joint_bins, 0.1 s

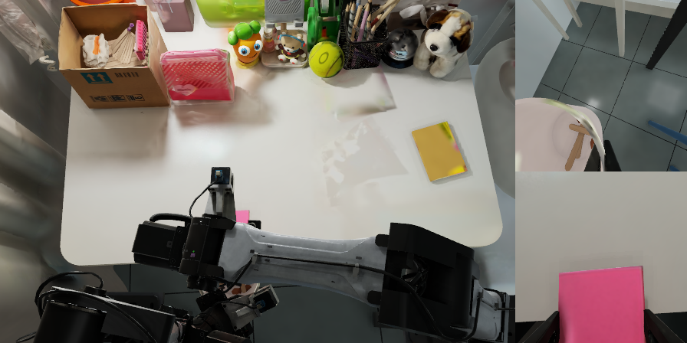R joints 79 121 95 -60 19 79, 134 90 63, 34 1 -94, -1 -100 -1, 70. L joints -103 109 13 31 -31 -30, 34 65 -79, 42 -46 -78, -87 -46 -20, 4. Camera -2 -1 851, 30 5 -95, 1 -100 -5

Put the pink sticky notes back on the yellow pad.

126 126 132 121 121 124 175 128 128 128 128 128 128 0
